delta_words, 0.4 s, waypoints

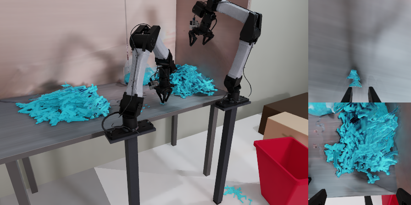R 260 193 1336, -21 90 39, 88 0 48, 95. L 57 481 1144, 2 100 3, 70 -4 71, 23. Camera 505, 0 40 92, 100 0 0

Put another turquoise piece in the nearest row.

R right 0 L left 2 down 9 near 6 tipnear 2 cw 1 tipleft 1 open 1
